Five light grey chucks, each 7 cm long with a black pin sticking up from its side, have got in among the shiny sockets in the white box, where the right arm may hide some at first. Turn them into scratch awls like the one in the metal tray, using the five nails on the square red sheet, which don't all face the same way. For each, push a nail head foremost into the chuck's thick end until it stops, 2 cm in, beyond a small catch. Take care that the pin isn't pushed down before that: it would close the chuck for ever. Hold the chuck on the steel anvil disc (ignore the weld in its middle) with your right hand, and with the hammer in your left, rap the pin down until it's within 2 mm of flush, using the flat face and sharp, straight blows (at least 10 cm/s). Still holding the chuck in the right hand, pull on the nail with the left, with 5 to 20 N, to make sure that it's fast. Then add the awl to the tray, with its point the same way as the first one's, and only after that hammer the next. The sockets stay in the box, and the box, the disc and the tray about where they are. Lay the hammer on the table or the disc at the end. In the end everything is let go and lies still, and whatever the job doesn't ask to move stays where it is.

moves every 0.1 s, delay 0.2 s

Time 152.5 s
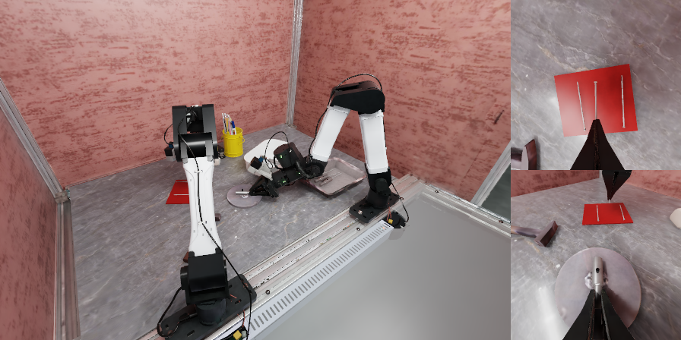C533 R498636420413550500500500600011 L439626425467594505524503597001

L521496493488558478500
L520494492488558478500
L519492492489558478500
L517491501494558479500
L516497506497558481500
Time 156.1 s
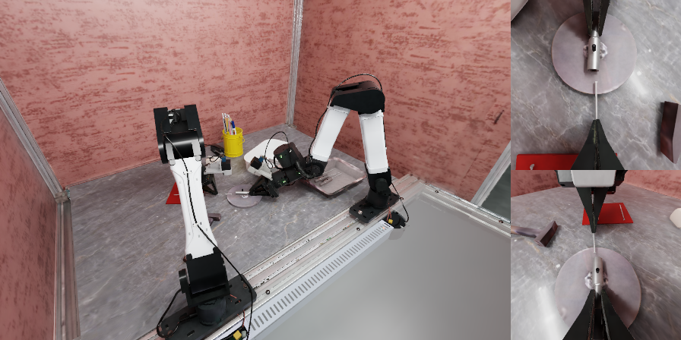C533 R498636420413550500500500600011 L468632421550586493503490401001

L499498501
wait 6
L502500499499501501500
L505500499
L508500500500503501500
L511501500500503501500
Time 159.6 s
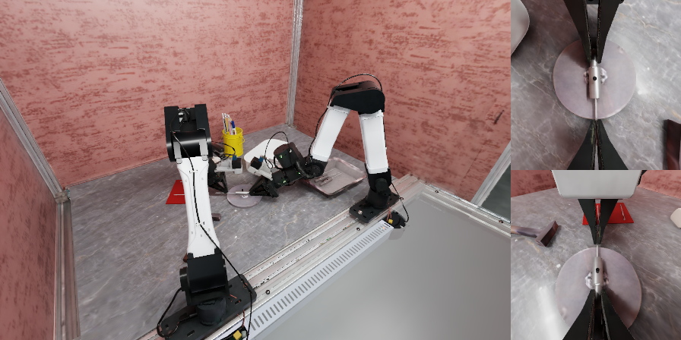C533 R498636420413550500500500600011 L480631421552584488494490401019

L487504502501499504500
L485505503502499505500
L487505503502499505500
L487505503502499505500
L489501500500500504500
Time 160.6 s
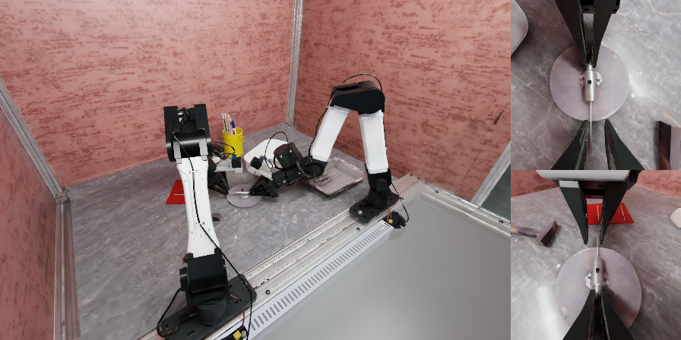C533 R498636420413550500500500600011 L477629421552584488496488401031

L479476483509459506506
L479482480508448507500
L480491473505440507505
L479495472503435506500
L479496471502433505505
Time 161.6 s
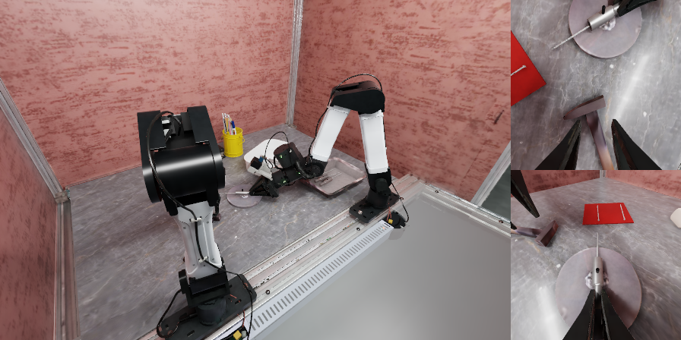C533 R498636420413550500500500600011 L465626386525591533591490459043

L489500499504489501500
L492497505505495502500
L494494509505497503500
L494493510505498503500
L494493509505498503500
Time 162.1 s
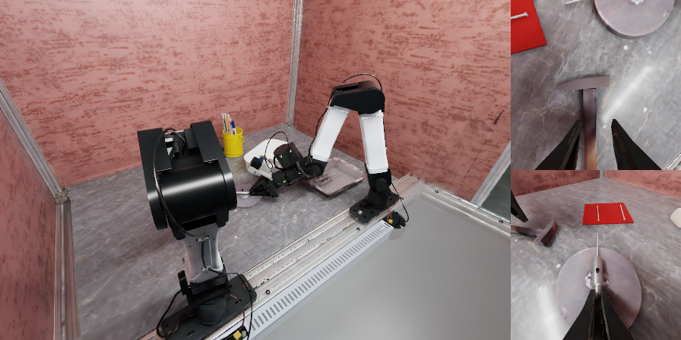C533 R498636420413550500500500600011 L463629380521592534596487475043

L495493509505498503500
L495494508505499502500
L497496506503499501500
L498499503
hold
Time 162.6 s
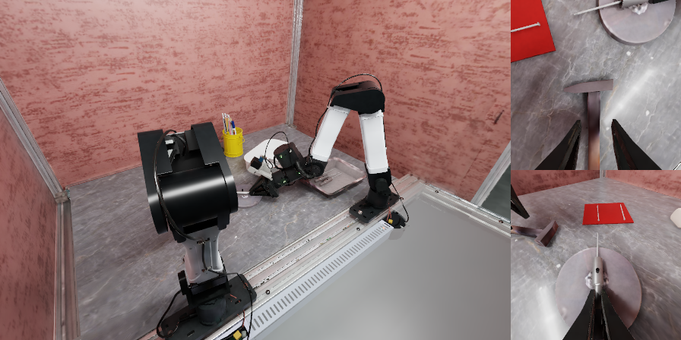C533 R498636420413550500500500600011 L461628382519591538596490476043

hold
hold
hold
L499503504501501501500
L497506509503502501500
L497514509503502501500
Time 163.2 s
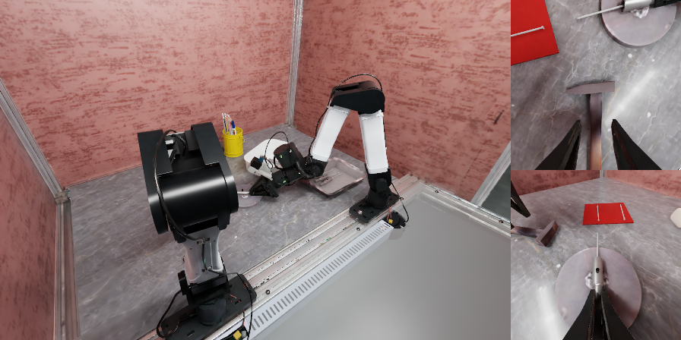C533 R498636420413550500500500600011 L461627382518590539597491476043

L499520506502502501500
L502523499499503500500
L504520496498503499500
L503513497
L503507498
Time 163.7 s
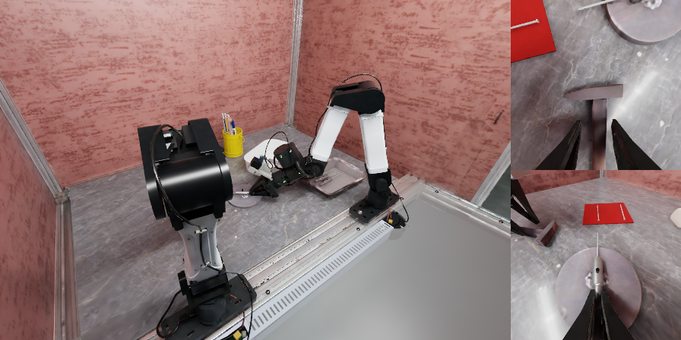C533 R498636420413550500500500600011 L460634383518590539597491476043

L502504499
L502503499
L503503498499502499460
L503504498499502499460
L503503498499501499477
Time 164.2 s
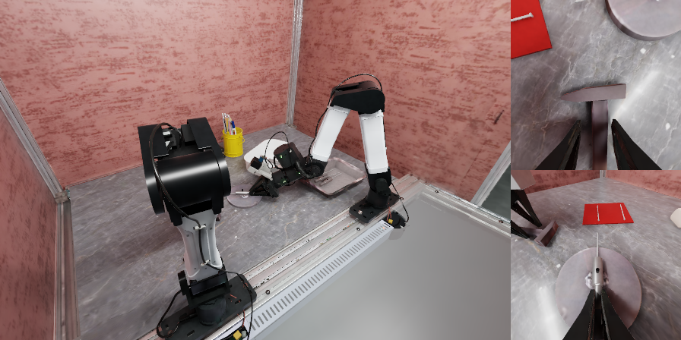C533 R498636420413550500500500600011 L460635383518590539596491475023

L503503498499501499480
L503503498499501499480
L503503498499501499480
L503503498
L502503498
L502503498
L502503498
L505499492497501498490
L507494487494501497490
L506479489495501498490
L504463492497501499490
L500454507505506507490
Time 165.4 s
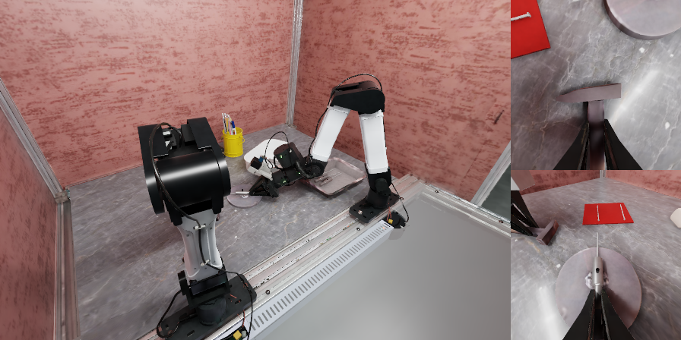C533 R498636420413550500500500600011 L461634382520591536596490474021

L494449525514511514490
L495457535520520522490
L497464539524526527490
L499467541526530530490
L500468541528532532490
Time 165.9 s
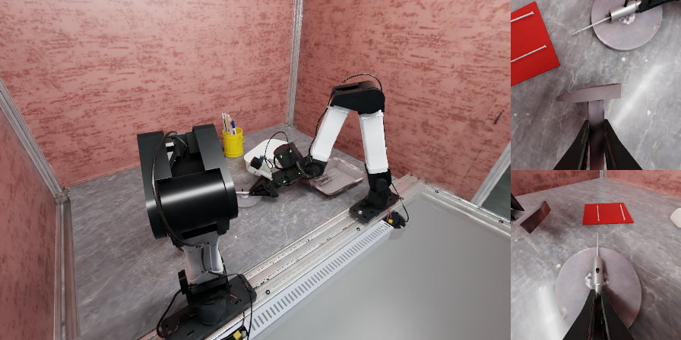C533 R498636420413550500500500600011 L463623386515589542591504458021

L502467541530534532490
L504464543531535533490
L507459545536536530490
L512453548540539528490
L515450545545541522490
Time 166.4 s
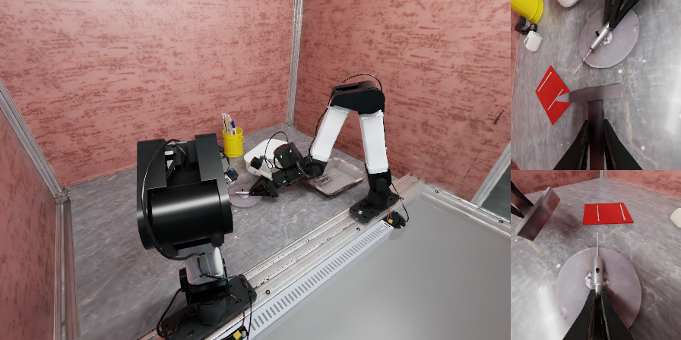C533 R498636420413550500500500600011 L468619395510581558558543431021

L517448543548543518490
L516451538549543514490
L517451534550543513490
L517451530550543512490
L517452527550543512490
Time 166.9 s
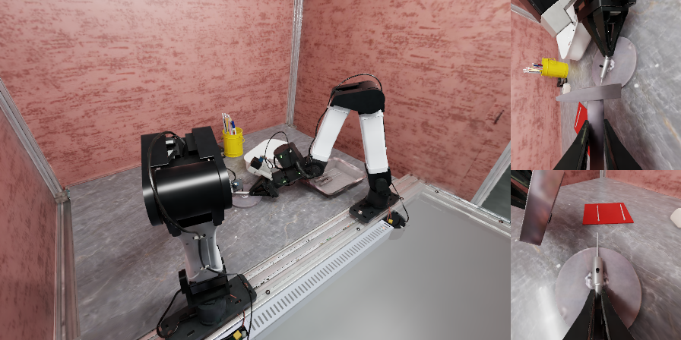C533 R498636420413550500500500600011 L473616403532556576519575437021

L514455526549542512490
L511455528548540513490
L509461531542531512490
L509469530535523511490
L514481528523514508490
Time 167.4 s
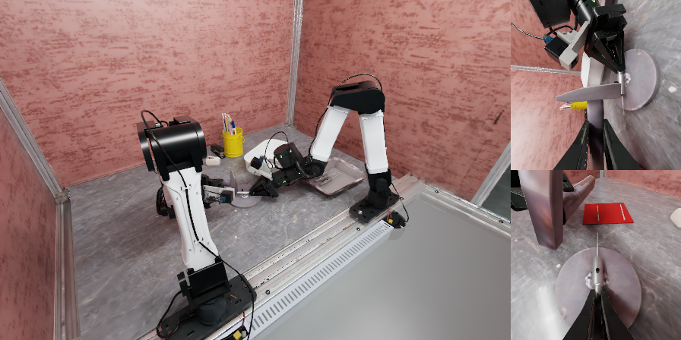C533 R498636420413550500500500600011 L475613411563527573494595470021

L517489529515508505490
L518490523510505503490
L513491519507503501490
L504488514505500501490
L499486512506499501490
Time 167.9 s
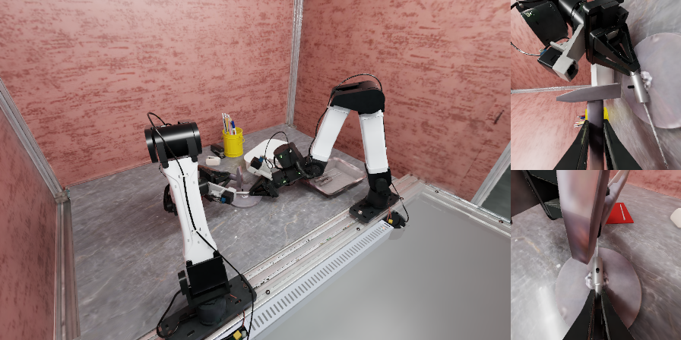C533 R498636420413550500500500600011 L481616418571520567488598484021

L498485511506499501490
L498485510506499501490
L498486510505499501490
L498485509505499501490
L499487508505499501490
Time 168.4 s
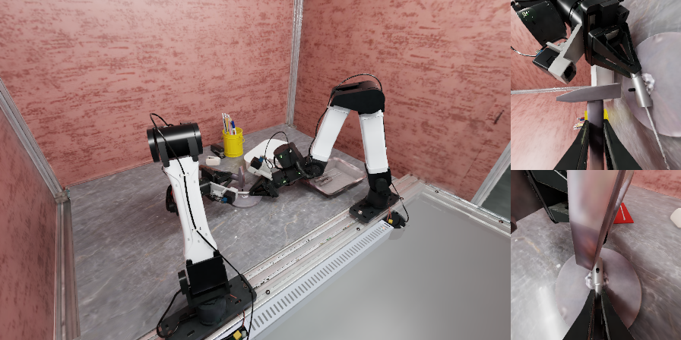C533 R498636420413550500500500600011 L481615419571519567488598485021

L499491505503499501490
L500494502
L499496501
L500496501
L500496500
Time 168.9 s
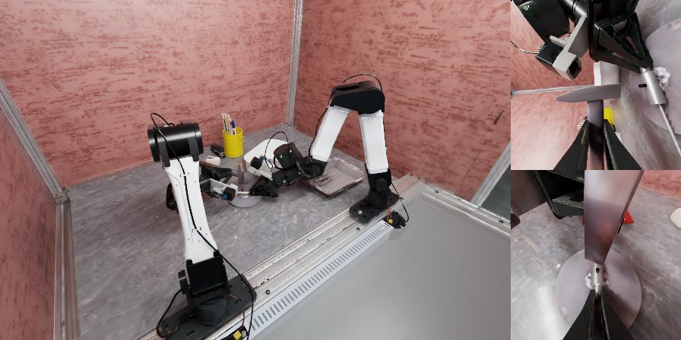C533 R498636420413550500500500600011 L481613421571518569487598488021

L500496500
L500496500
L500497500
hold
hold
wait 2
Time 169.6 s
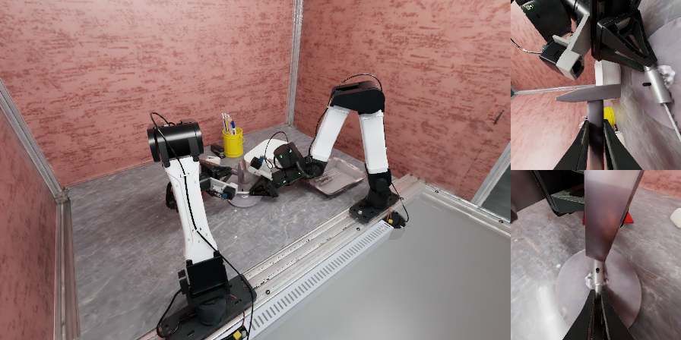C533 R498636420413550500500500600011 L481612421570518569487598488021

hold
hold
hold
L500527498
L501555497
L501553497
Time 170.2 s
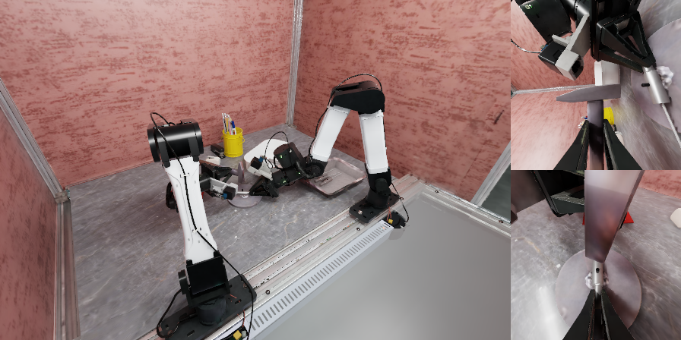C533 R498636420413550500500500600011 L481612421570518569487598488021

L501538495
L501486495
L501461495
L501463495
L501474497
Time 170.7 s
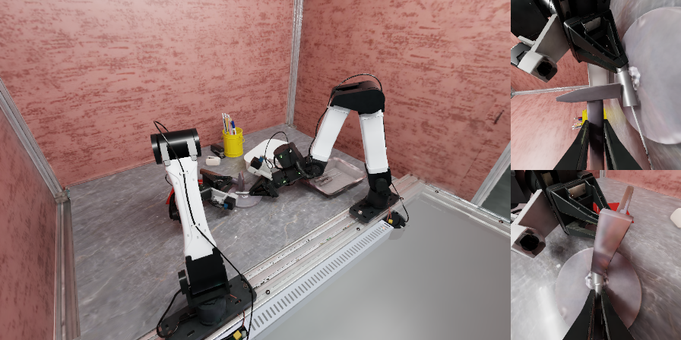C533 R498636420413550500500500600011 L481620421571517569487598488021

L501504496496500499490
L501521495492500497490
L501519496493500498490
L501517496494500498490
L501515496495500498490
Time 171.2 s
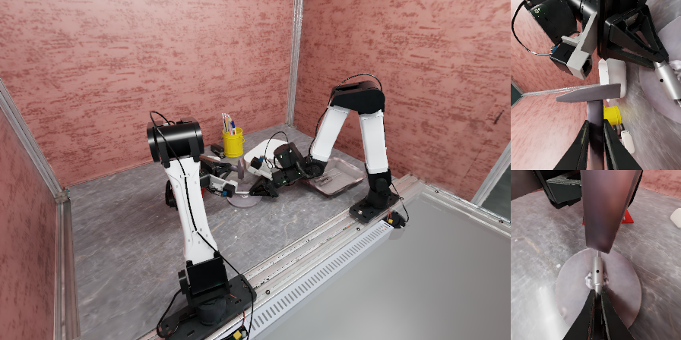C533 R498636420413550500500500600011 L481609421570516569485599493021

L501511497497500499490
L500505498
hold
hold
hold
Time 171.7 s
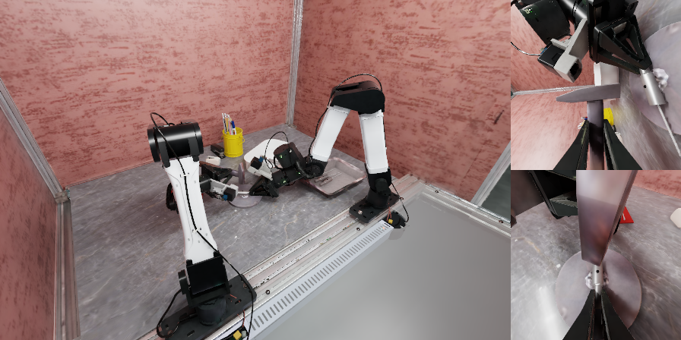C533 R498636420413550500500500600011 L481613420571518568487598488021

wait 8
L496499494499500499490
L492500488497500498490
L483504479489492497490
L475505473484484497490
L474508469474473498490
L475515471467464500490
R500498500 L478523468461459500490
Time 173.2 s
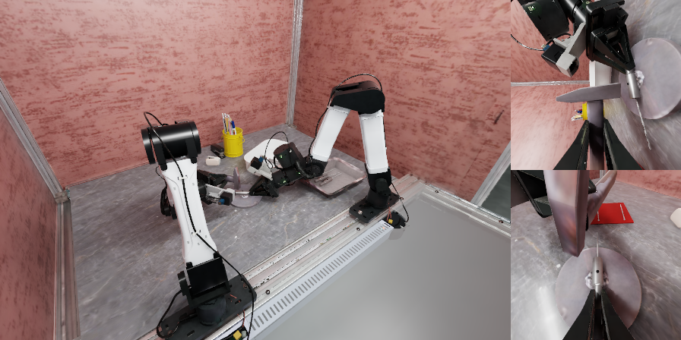C533 R498636420413550500500500600011 L476614412562525574492596474021

R500496500 L480530464457457498490
R500495500 L482532460456456496490
R500493500 L482530457456455496490
R500494500 L484525458459457492490
R499494500 L486520458461458489490
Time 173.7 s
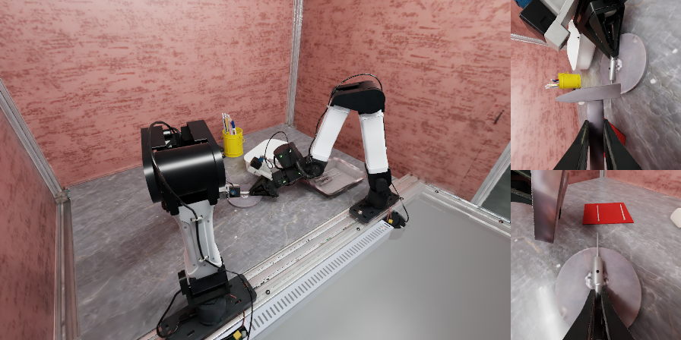C533 R498636420414550500500500600011 L472615403524558578511578439021

R498494500 L488516463466459481490
R498494500 L491509468472459476490
R498494500 L492509468475458471490
R498494500 L494508468476458468490
R498494500 L494506470477458467490
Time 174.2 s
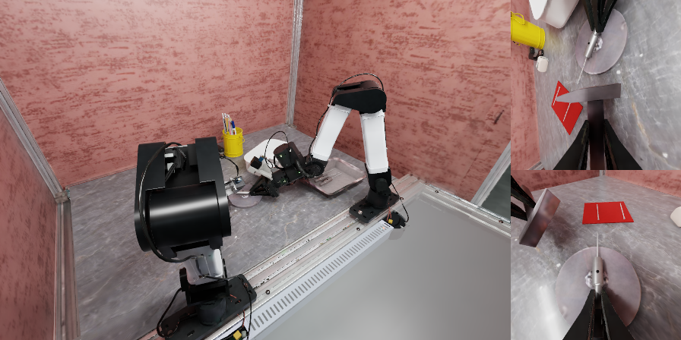C533 R499636420414551500500501600011 L469621393509582556555543428021

R498494500 L493505472478458467490
R498495500 L494508478482462470490
R497495501 L495511483486466473490
R498496500 L497516492491476481490
R498496500 L498518499496484488490
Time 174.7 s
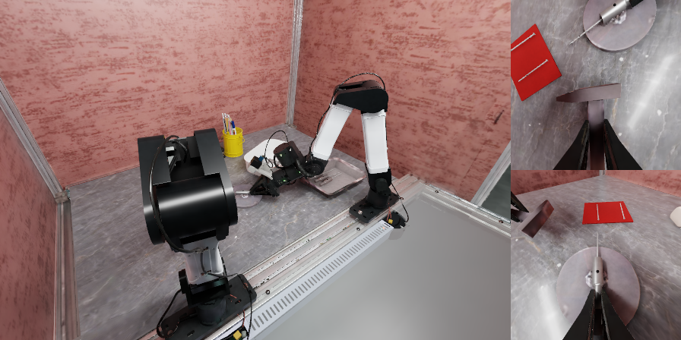C533 R499635420414551500501501600011 L462626385514590542592504460021

R498497499 L501520501498491493490
R499498500 L502521499499495495490
L503517497498497496490
R499498500 L503513496498498496490
L503506497499498496490
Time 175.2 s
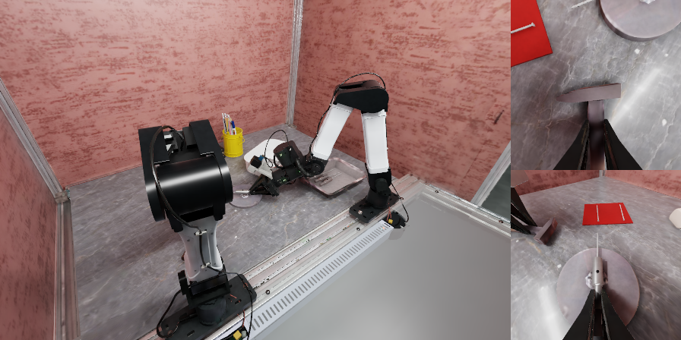C533 R498635420414551500501500600011 L461634383517591539596494472021

L504505496498499496490
L504506495497499497520
L504506495497499497520
L504506495497499497517
L505506492496499496500
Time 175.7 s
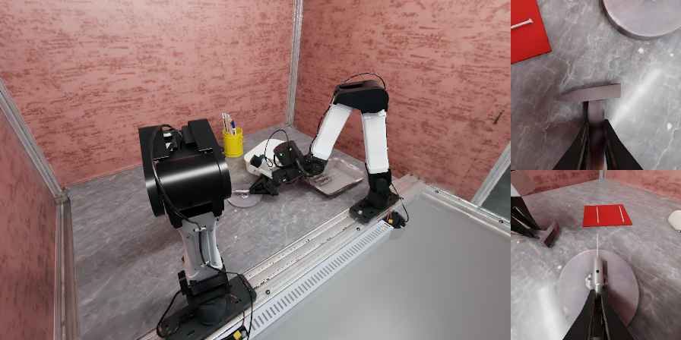C533 R498634420413550500500500600011 L460634384516590541596495473039

L505506492496499496500
L504504492496499497500
L503503493497499498500
L502502495
L502495492496499499500
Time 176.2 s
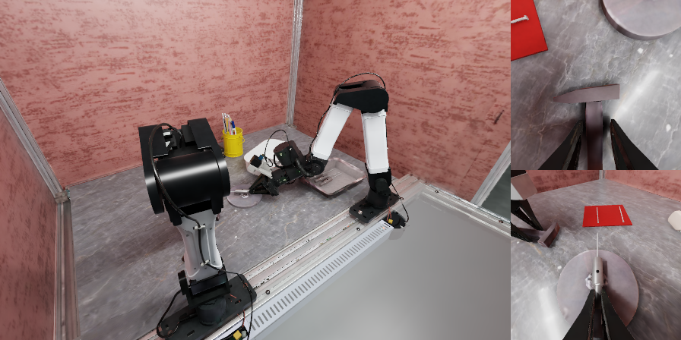C533 R498634420413550500500500600011 L461635383519590539596491474039

L502487488493499499500
L501476500491488498500
L498467513490477497500
L499473531486459494494
L502485539481445490494
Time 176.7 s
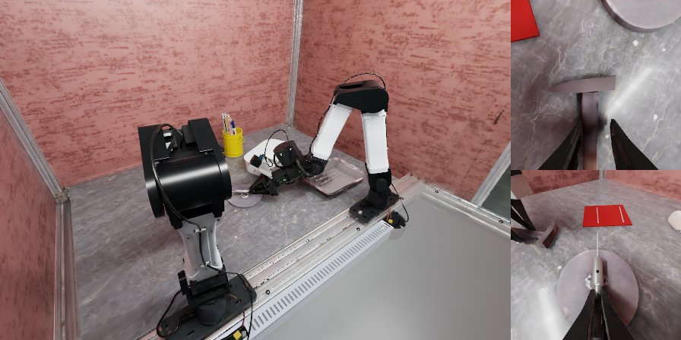C533 R498634420413550500500500600011 L462631382520592534597485482039

L504499540477434488494
L503502538475427488500
L502499538477423494495
L502497539478422499500
L504498540480423502500
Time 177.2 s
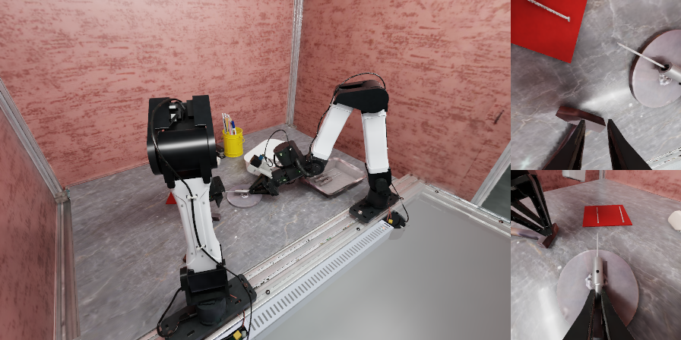C533 R498634420413550500500500600011 L463630400515597521581476554031

L505499540481423504500
L502507533486436504500
L500513526490449504500
L498516508492468504500
L496515500494481504500
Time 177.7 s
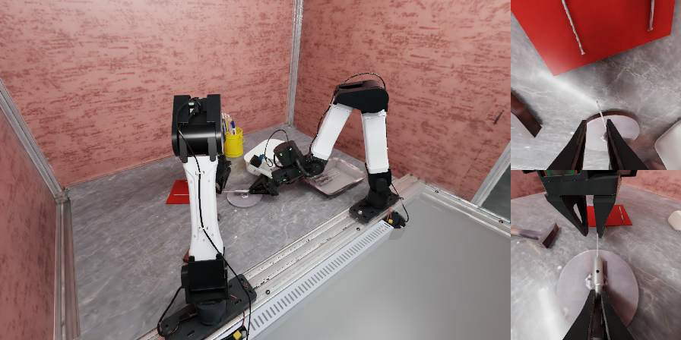C533 R498634420413550500500500600011 L467632417505599511515488598029

L496508497496491505500
L496503497498496505500
L496503498498498505500
L497503498498500505500
L497503498498500505500
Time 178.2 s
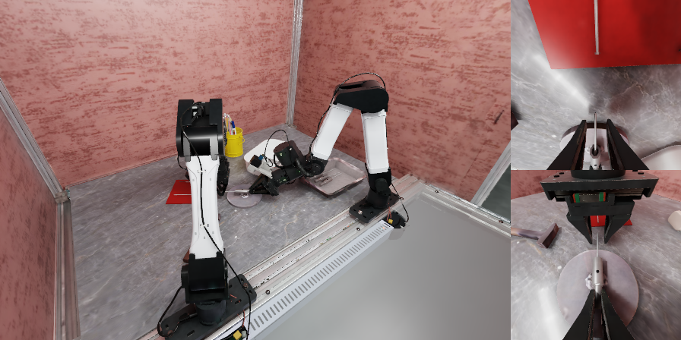C533 R498634420413550500500500600011 L468635418503600508498492600029

L497503498498501505500
L497502498498501504500
L497502498
L498501498
hold
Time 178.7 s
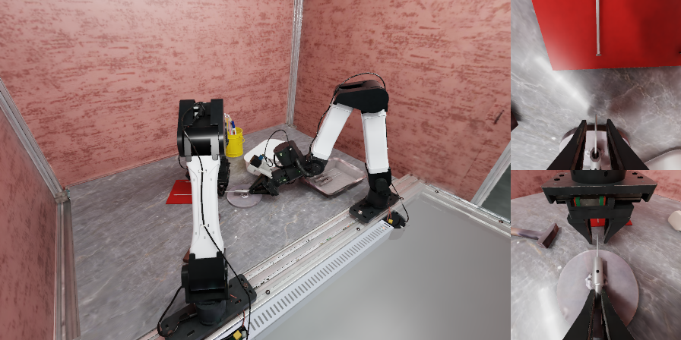C533 R498634420413550500500500600011 L467636417499600507498493600029

hold
hold
hold
hold
hold
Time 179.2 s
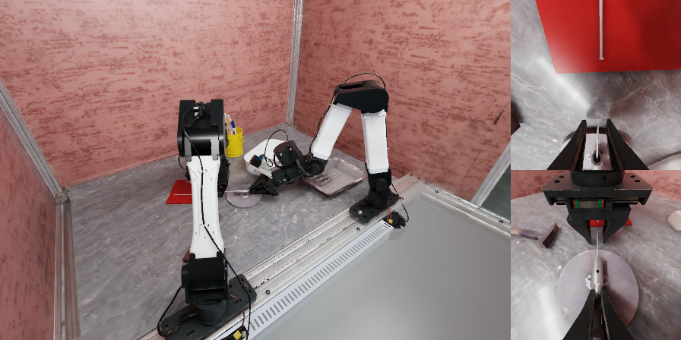C533 R498634420413550500500500600011 L467636417499600506499494600029

L501499501
L501499502
L501499501
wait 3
L500500500500500499471
L500500500500500499471
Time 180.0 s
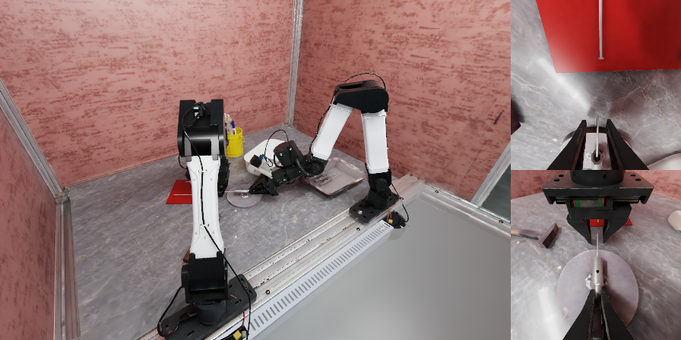C533 R498634420413550500500500600011 L467635417498600506499494600029

L500500500500500499489
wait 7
R505507500500500497490 L493499501501499503500
R510513500499501494490 L486498501501498506500
R519524499498501489490 L474498501501497510500
R528534497497501484490 L462497501501495515500
R531539497496502482490 L457496501501495516500
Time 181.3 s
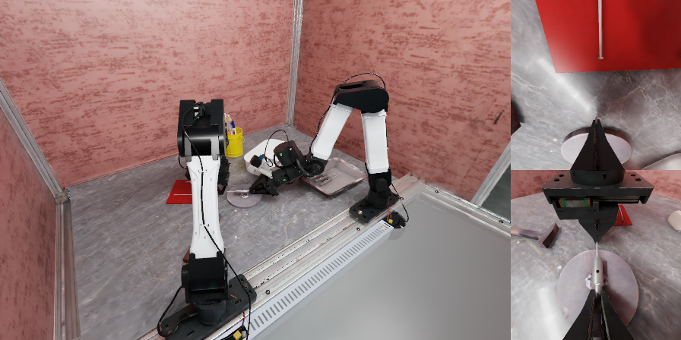C533 R498635420413550500500500600011 L466635417498600506499494600001

R536545496495502479490 L450495502502494519500
R536545496495502479490 L451495502502494519500
R535543496496501480490 L451495501502494519500
R535543496496501480490 L451495501502494519500
R535543496496502480490 L451495501501494519500
R535543495496502480490 L451495501501494519500
R535543496496502480490 L451495501502494519500
R535543496496502480490 L451495501502494519500
R535543496496501480490 L451495501502494519500
R535543496496502480490 L451495501501494519500
R535543496496502480490 L451496501501494519500
R523529497497501487490 L469497501501495511500
R511514498499500494490 L487498500501497504500
R504506498500500498490 L496499500501499501500
R498499499500499501490 L505500501500500499500
R498500499 L504500501500500499517
L503500501500500499517
L500500500500499500513
hold
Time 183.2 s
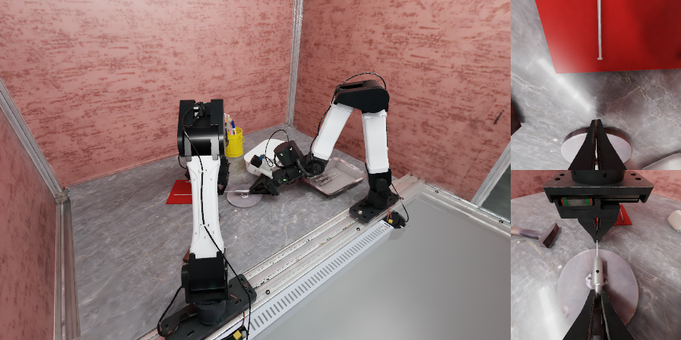C533 R498634420413550500501500600011 L467635417499600507499493600016

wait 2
R498502500
R497504500500500501490
R498509500 L496497496499500501500
R500513500500500499490 L494494493497500500500
R500510501 L482484493497500501500
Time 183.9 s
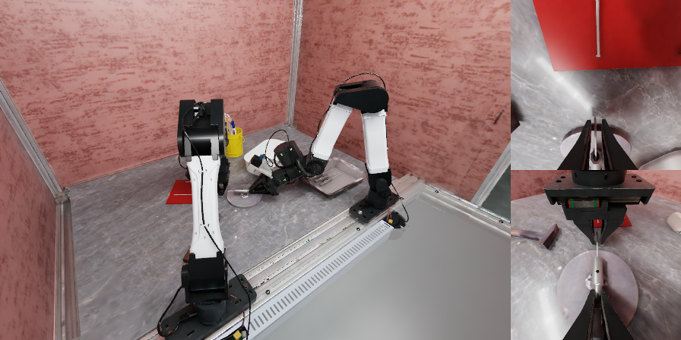C533 R498635420413549500500500600011 L467635417500600507499493600017

R500505500 L472475494
R502504500500500498516 L454469498499500505500
R503503500499500497516 L444466498499501509500
R504503500499501496513 L440468500500501514500
R506503499499500495500 L440473500500502516500
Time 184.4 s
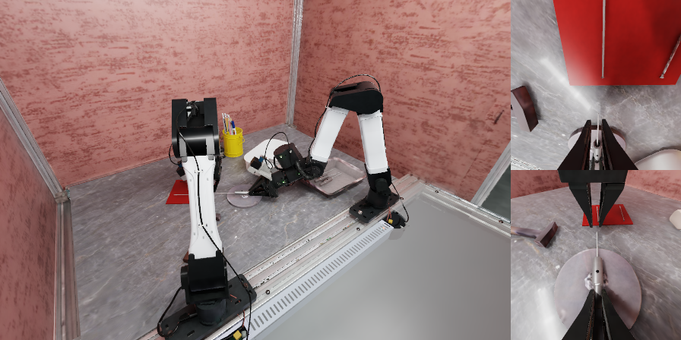C533 R498636420413549500500500600025 L456627417497600505496495600017

R511509498498501488500 L454483500499502513500
R517514498498501482500 L466489501499502510500
R523516497497501471500 L481495501499502506500
R528518497497501462500 L490498499498502504500
R529516497498500456500 L495499499499502503500
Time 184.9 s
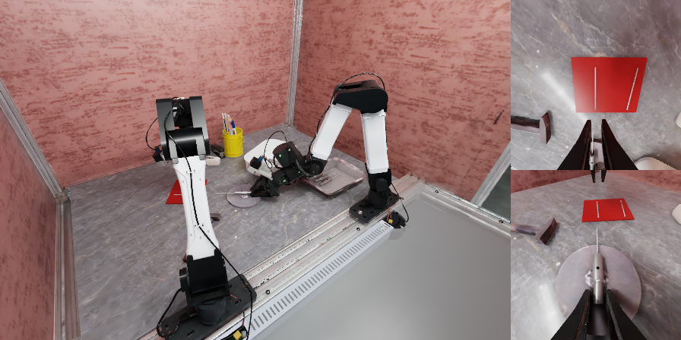C533 R499636420417556500501502600025 L439620418484599507496492600017

R532514495499499452500 L496499500500502503500
R534512494499499450500 L496499501500502502500
R537511494499498449500 L496499500
R537515494499498448500 L497499501
R539516494499498447500 L498499501
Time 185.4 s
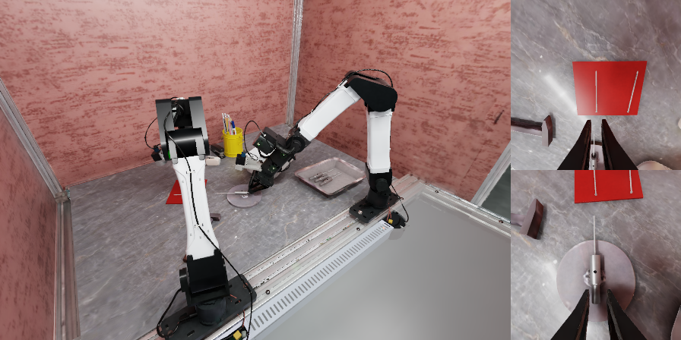C533 R497631421445584500502501600025 L439619418483598506497493600017

R532514494499498454500 L498499501
R525509495499498461500
R522510496499499471500
R518511496499499480500
R520510496499499485500
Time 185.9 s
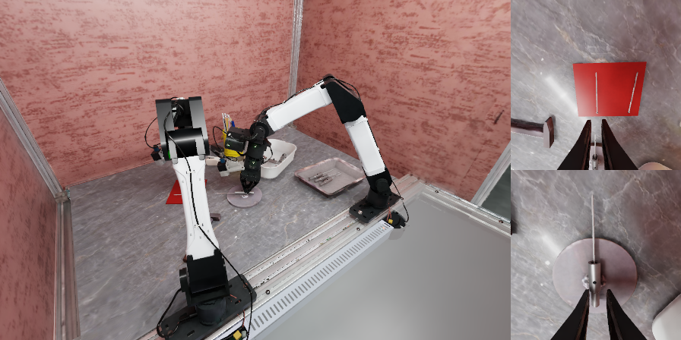C533 R494632421481598500502501600025 L438619418483598506499494600017

R518509495500499488500
R516507496500499490500
R514505496500499491500
R514504496500499492500
R513504497500499492500
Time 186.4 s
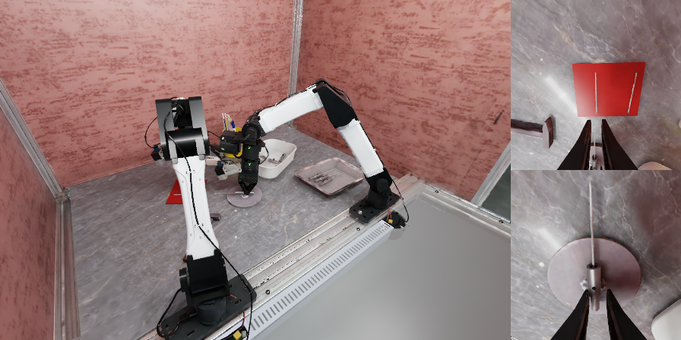C533 R495634421487599499501501600025 L438619418482598507499493600017

R514505496500499492500
R514505496499499492500
R513504497499499493500
R510502498499499495500
R506500499500500497500
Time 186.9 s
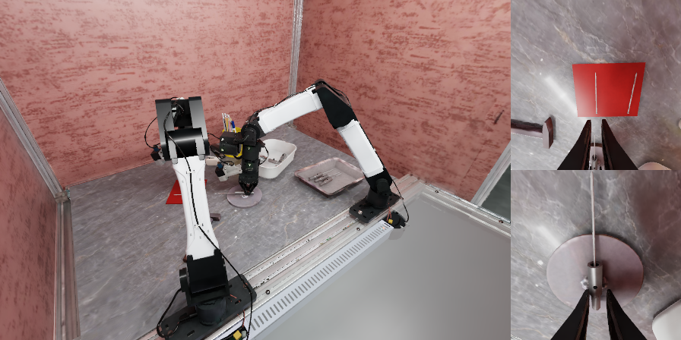C533 R496635420491600499501501600025 L438619418482598507498493600017

R503500500
R500500500
hold
hold
R499500500500500500474
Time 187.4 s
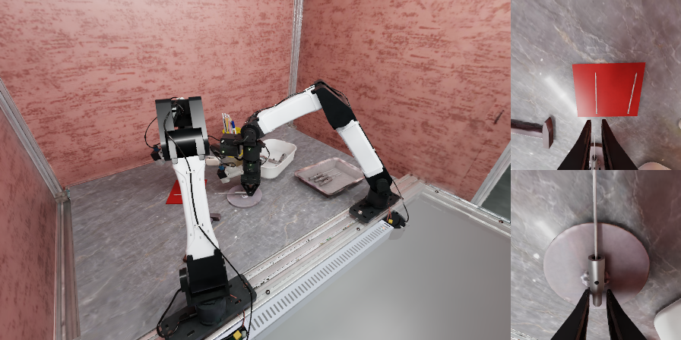C533 R498635420494600499501501600025 L438619418482598507498493600017

R499500500500500500474
R499500500500500500490
R500500500500500500490
R500500500500500500490
hold
